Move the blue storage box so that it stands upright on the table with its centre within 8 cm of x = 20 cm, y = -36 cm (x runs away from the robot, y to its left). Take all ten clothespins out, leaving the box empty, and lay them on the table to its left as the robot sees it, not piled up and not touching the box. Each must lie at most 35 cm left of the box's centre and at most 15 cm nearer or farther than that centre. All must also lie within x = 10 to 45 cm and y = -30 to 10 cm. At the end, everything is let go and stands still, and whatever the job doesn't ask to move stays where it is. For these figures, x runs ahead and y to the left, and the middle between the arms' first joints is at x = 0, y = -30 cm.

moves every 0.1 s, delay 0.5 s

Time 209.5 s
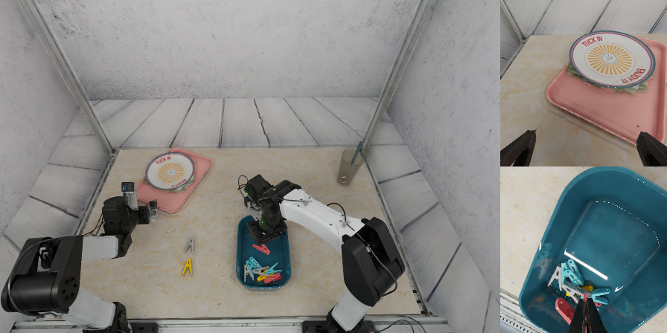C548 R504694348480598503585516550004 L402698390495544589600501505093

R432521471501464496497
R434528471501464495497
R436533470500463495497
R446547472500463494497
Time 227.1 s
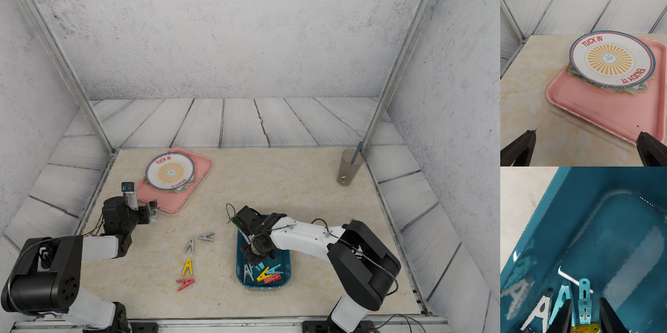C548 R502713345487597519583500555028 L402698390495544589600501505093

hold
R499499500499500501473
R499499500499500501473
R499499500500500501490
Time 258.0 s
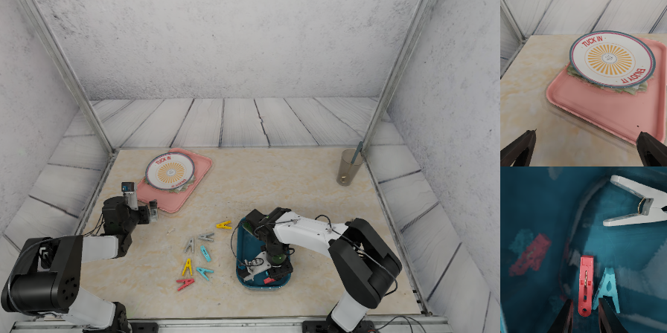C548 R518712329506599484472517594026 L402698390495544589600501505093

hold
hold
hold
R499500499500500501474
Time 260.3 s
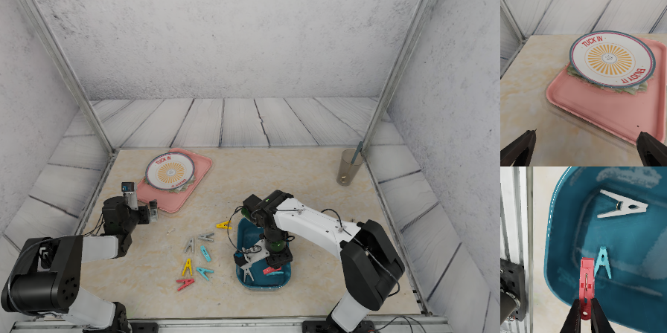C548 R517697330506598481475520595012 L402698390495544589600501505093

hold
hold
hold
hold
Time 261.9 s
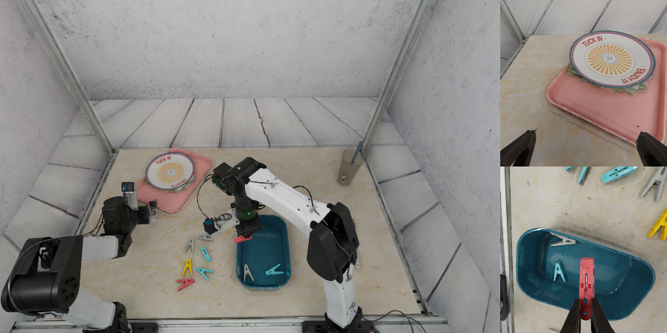C548 R493683349500599489472510595012 L402698390495544589600501505093

R487562506
R489549505
R490531504
R492520502
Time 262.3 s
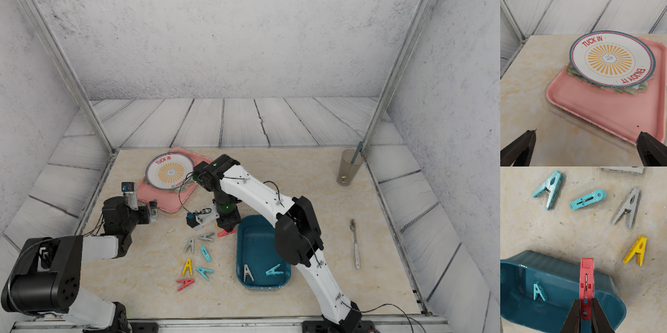C548 R481693357503599487473514595012 L402698390495544589600501505093

R495516499
R498515497
R499515496
R499515496499501497490
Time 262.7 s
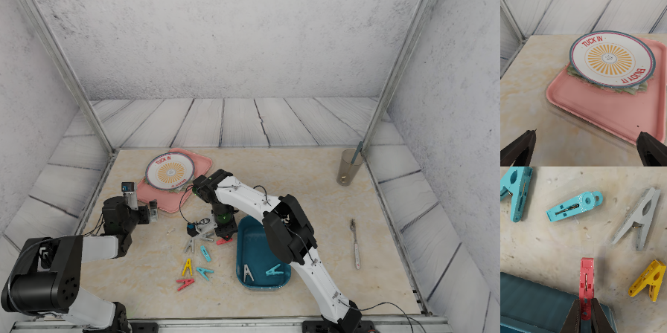C548 R479708359504599486473514595012 L402698390495544589600501505093

R500514496499500497490
R501511497
R502506499
hold
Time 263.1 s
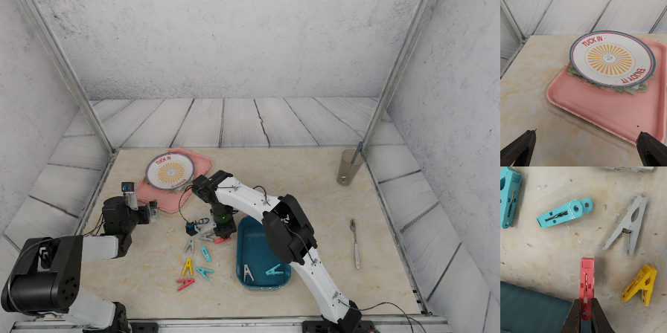C548 R477709360501599488473512596012 L402698390495544589600501505093

R501499502
hold
hold
hold
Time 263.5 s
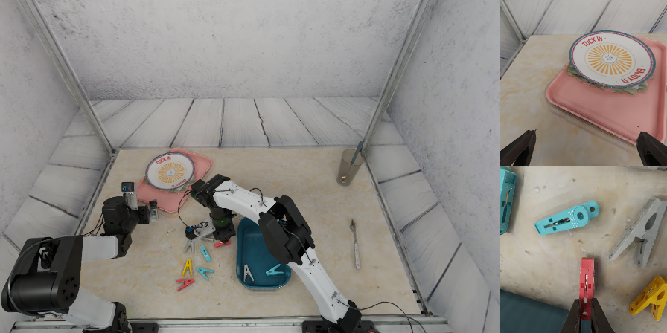C548 R477713358504599486473514595012 L402698390495544589600501505093

R500499500500500500514
R500499500500500500513
R500499500500500500511
hold
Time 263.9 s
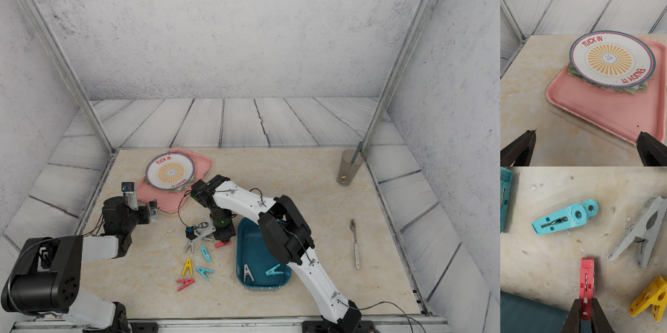C548 R477713359504599487473514595012 L402698390495544589600501505093

hold
hold
R500482501
R501465502
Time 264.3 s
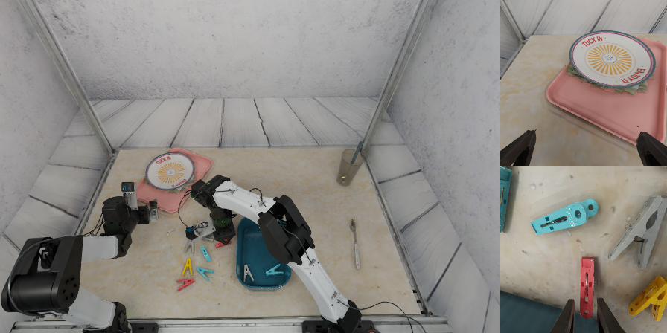C548 R477713359504599487473513595023 L402698390495544589600501505093

R510447497499500502500
R522439489
R542447473496499501500
R554449465496499504500
R561463458496499506506
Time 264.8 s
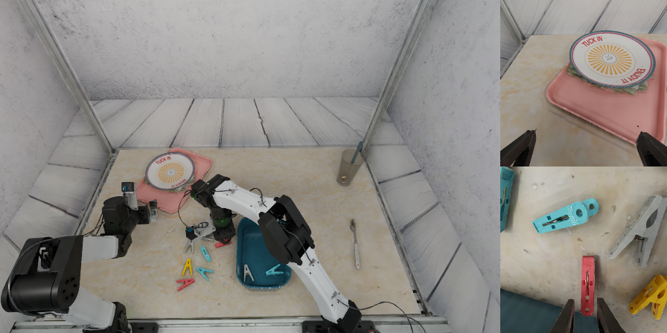C548 R477711359504599487473513595023 L402698390495544589600501505093

R558477458497498508506
R551498461498497509509
R546513464499497510506
R533532474499497511500
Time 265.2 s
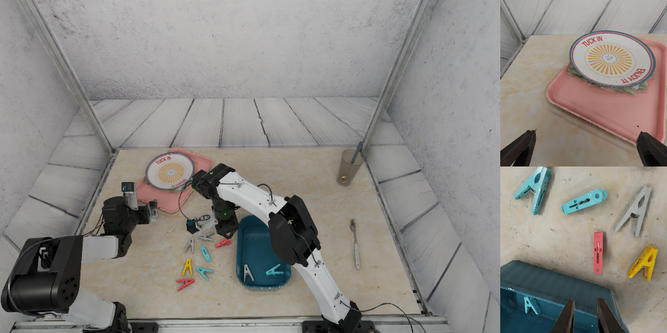C548 R483698355505599486474515595023 L402698390495544589600501505093

R522545483500497511500
R504544496502497511500
R493538504503498511500
R486519510505498511500
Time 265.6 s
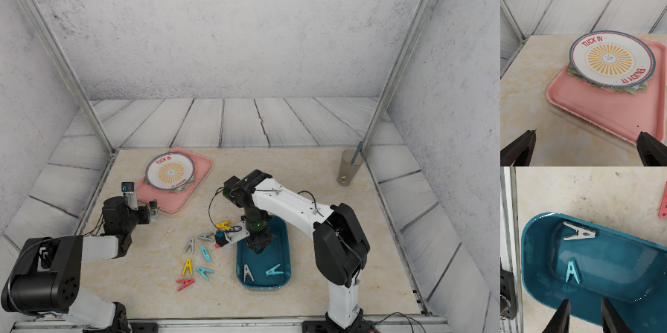C548 R506693340504598481474520594033 L402698390495544589600501505093

R487508509504499509500
R491502506502499506500
R494501502500500505500
R496500500499500504500
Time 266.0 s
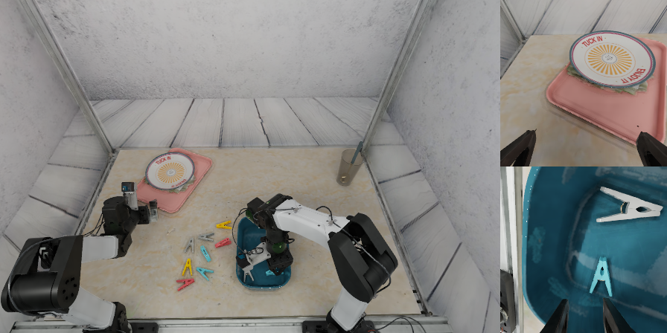C548 R517707331502597476472523593034 L402698390495544589600501505093

R497500499498500503500
R498500499
hold
hold
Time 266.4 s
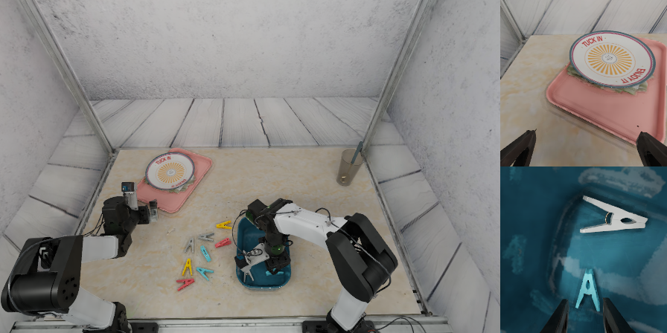C548 R515710333497598481470517594034 L402698390495544589600501505093

hold
hold
hold
hold
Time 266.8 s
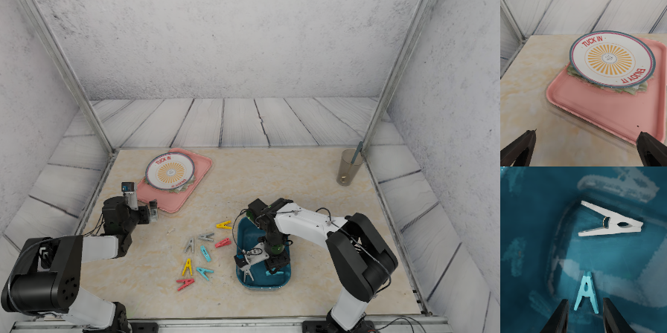C548 R514710333495598480470517594034 L402698390495544589600501505093

hold
R501506500
R502512499
R502516499
R501515500
R498512502
R498510502
R498506501
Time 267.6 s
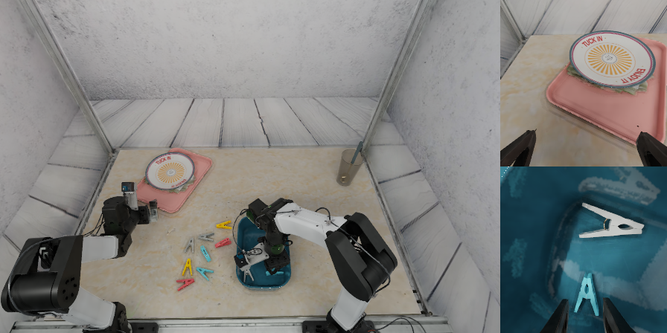C548 R514711333494598479469518593034 L402698390495544589600501505093

R498503501
R498501501
hold
hold
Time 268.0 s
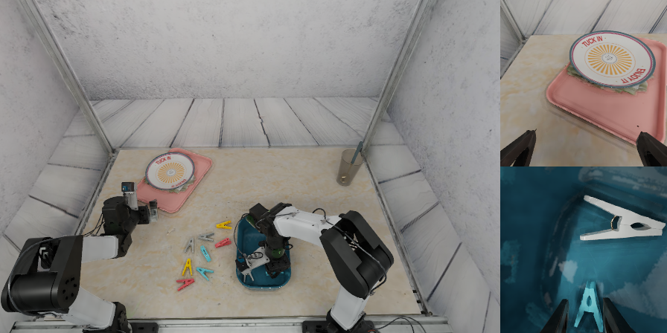C548 R515716332495597478470519593034 L402698390495544589600501505093

hold
R500501499501500500465
R500501499501500500465
R500500500500500500484
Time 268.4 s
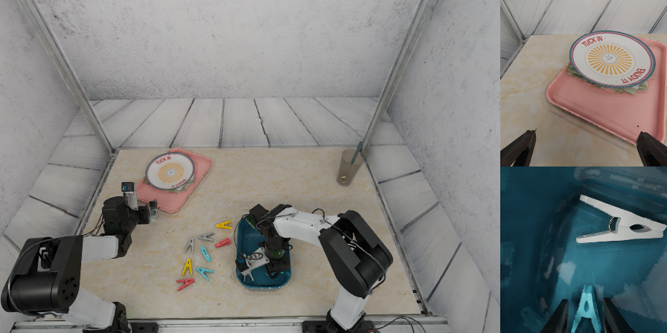C548 R514717333494598479470518593034 L402698390495544589600501505093

R501500500500500500484
R501500500500500500484
R501491501
R502481503
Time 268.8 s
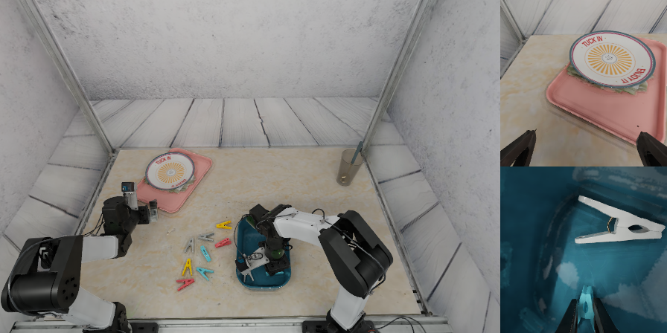C548 R514717333494598479470518594017 L402698390495544589600501505093

R502462505
R502444509
R502437509
R506441504
R509462496
R510478494498499497490
R508488495
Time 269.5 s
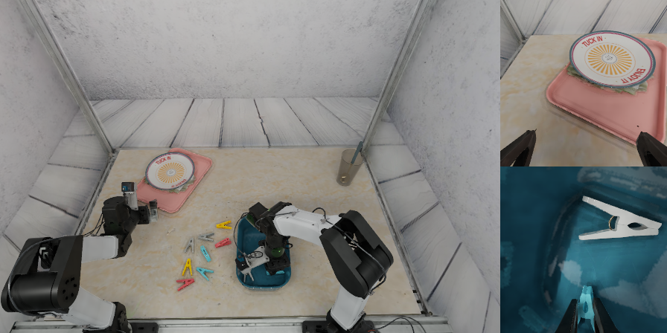C548 R514713333495598478470519593017 L402698390495544589600501505093

R505490498
R503490501
R503490502
R502491503
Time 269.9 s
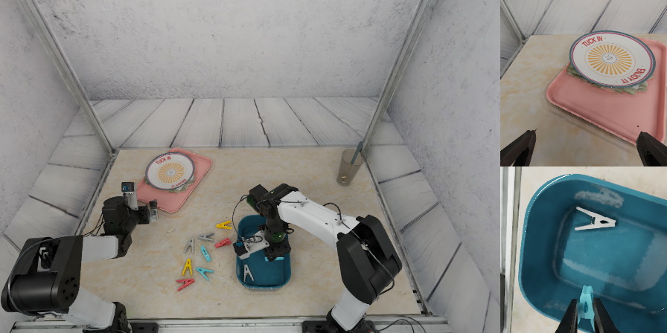C548 R513698336493598480470517594017 L402698390495544589600501505093

R501493503
R501497502
hold
hold
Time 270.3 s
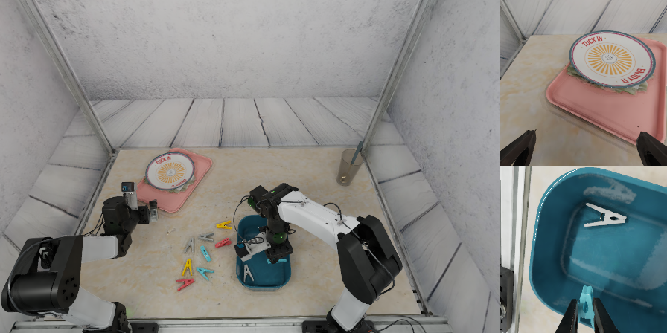C548 R515698335495597478470520593017 L402698390495544589600501505093

hold
hold
R483492503500501500490
R466483505501502500490
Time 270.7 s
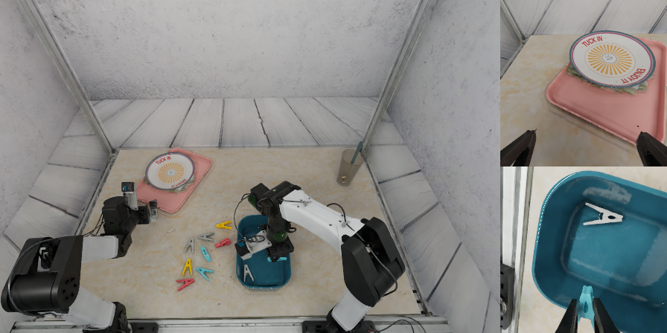C548 R515696335494598480469518593017 L402698390495544589600501505093

R444479507501504500490
R431483503499505498490
R427498501497507496490
R426511501497508495490
R438536500497509495490
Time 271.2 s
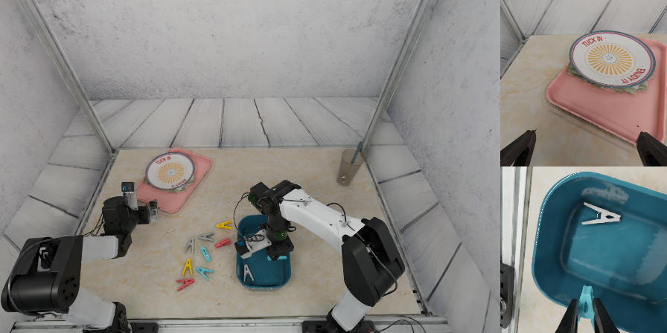C548 R515695336494598480469517594017 L402698390495544589600501505093

R447556500498509495490
R465574500499509496490
R472583503502508498490
R482568503502506500490
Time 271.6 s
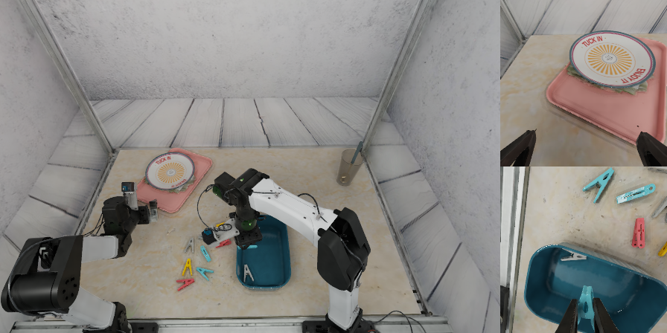C548 R490686341491599486469511594017 L402698390495544589600501505093

R485551504502504501490
R486529504503502503490
R490518501502501502490
R494515498
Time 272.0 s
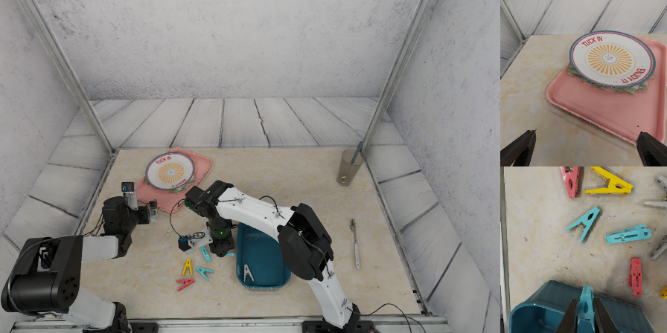C548 R475701340496599484475515596017 L402698390495544589600501505093

R497514496
R498513495
R498514495
R499513495
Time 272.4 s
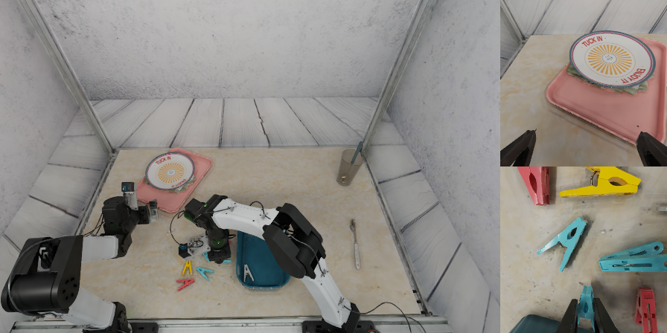C548 R473714342495599486478513597017 L402698390495544589600501505093

R500510496
R501505498
hold
hold
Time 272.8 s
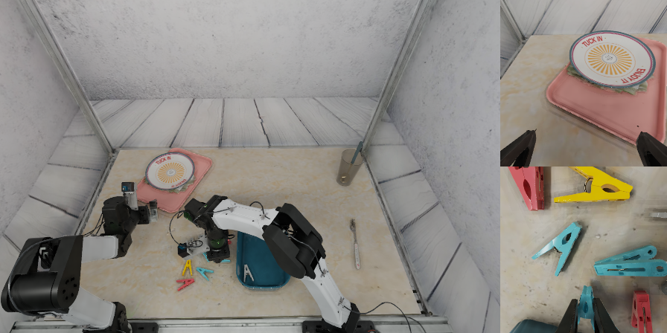C548 R472714342494599487478511597017 L402698390495544589600501505093

hold
R500499500500500500514
R500499500500500500514
R500499500500500500512
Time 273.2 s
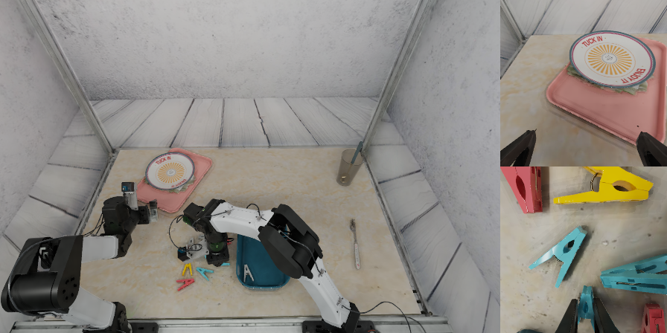C548 R472718341496599486479513597017 L402698390495544589600501505093

hold
hold
hold
R502482502500502500500
R503465504500504500500
